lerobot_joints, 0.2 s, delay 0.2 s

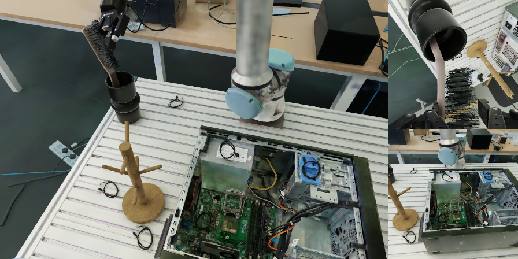R joints -24 -81 100 -69 -40 -111, 142 -507 288, 86 6 -51, 16 92 37, 57. Camera 752 -74 742, -62 -16 -77, -25 97 0
{"j1.pos": -24.2, "j2.pos": -81.3, "j3.pos": 99.8, "j4.pos": -69.5, "j5.pos": -40.1, "j6.pos": -111.5, "grip.pos": 65}

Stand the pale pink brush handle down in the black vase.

{"j1.pos": -24.2, "j2.pos": -79.3, "j3.pos": 103.8, "j4.pos": -75.4, "j5.pos": -40.2, "j6.pos": -111.5, "grip.pos": 19}
